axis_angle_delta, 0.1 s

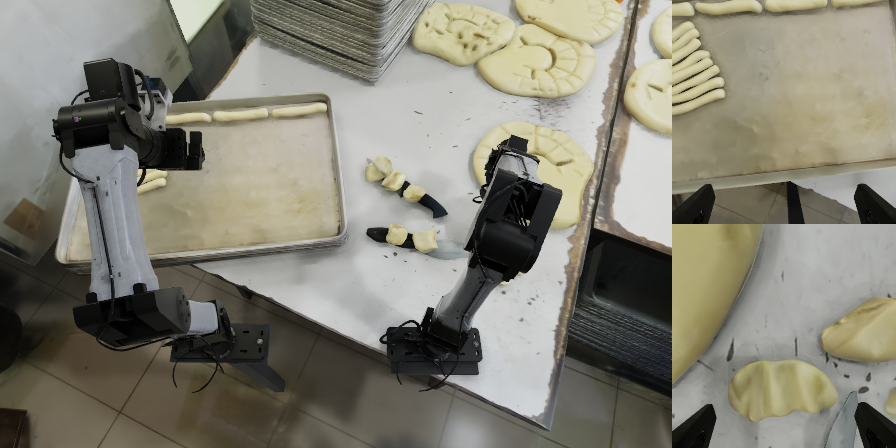R 276 -406 43, -7 -28 -96, -100 1 7, 94. L 274 274 316, 47 0 -88, 1 -100 1, 94. Camera -174 -36 925, 46 2 -89, 1 -100 -1

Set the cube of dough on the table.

right position: -1.1 6.3 3.4; rotation: 0.47 -0.61 0.64 4.7; gripper: 7.9
left position: 0.0 0.0 0.0; gripper: 9.5
